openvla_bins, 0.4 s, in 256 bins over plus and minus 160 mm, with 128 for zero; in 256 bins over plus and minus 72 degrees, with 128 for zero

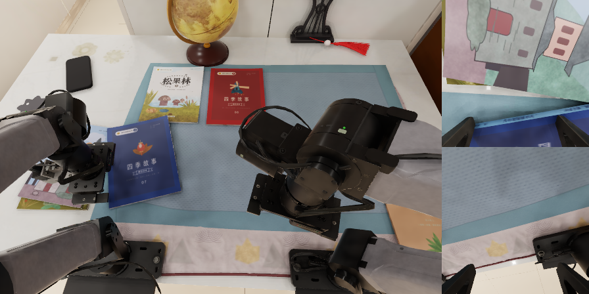R 119 124 435, 3 51 86, 94 27 -19, 92. L -276 81 571, -5 44 89, -7 -90 44, 91. Camera 545, -2 -51 -86

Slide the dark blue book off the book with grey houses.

128 128 128 128 128 128 255 128 128 128 127 127 128 255
